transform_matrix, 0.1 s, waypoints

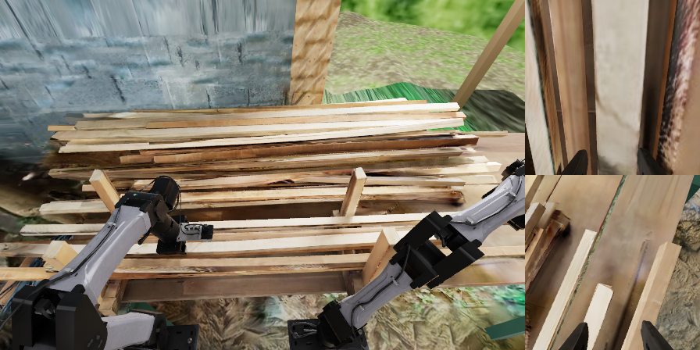R 212 -703 245, 20 -53 -82, -93 -37 1, 45. L 224 168 121, 10 -16 -98, -99 0 -10, 41. Camera -122 -49 807, 66 -3 -75, -4 -100 0
right matrix: 0.310 -0.929 0.203 0.212 -0.761 -0.371 -0.532 -0.703 0.569 0.010 -0.822 0.245; gripper: 0.045
left matrix: -0.014 -0.995 0.103 0.224 -0.986 -0.003 -0.165 0.168 0.164 -0.104 -0.981 0.121; gripper: 0.041

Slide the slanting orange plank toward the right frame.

right matrix: 0.311 -0.926 0.213 0.212 -0.761 -0.377 -0.528 -0.703 0.570 0.002 -0.822 0.245
left matrix: -0.028 -0.972 0.233 0.220 -0.985 -0.013 -0.174 0.164 0.172 -0.234 -0.957 0.148
